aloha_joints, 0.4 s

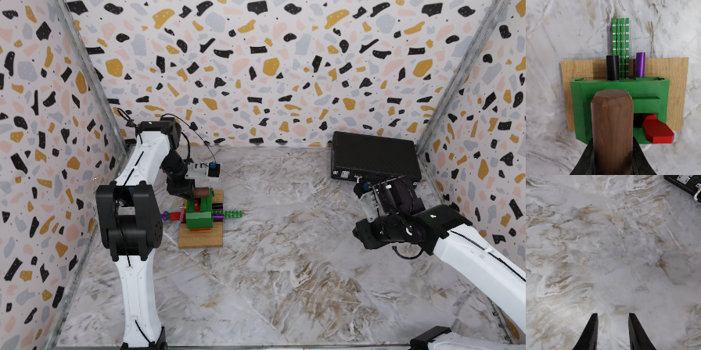R joints 24 68 57 -47 0 0, 276 -189 174, 48 20 -85, 39 -92 1, 28. L joints 0 127 118 -79 15 87, 438 268 117, 5 -28 -96, -100 -5 -3, 30. Camera -136 88 848, 66 -4 -75, -2 -100 3
[-0.004, 2.218, 2.060, -1.379, 0.269, 1.526, 0.30, 0.420, 1.187, 0.988, -0.823, -0.005, -0.007, 0.28]

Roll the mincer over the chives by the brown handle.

[-0.002, 2.184, 2.013, -1.400, 0.277, 1.527, 0.00, 0.420, 1.187, 0.988, -0.823, -0.005, -0.007, 0.29]
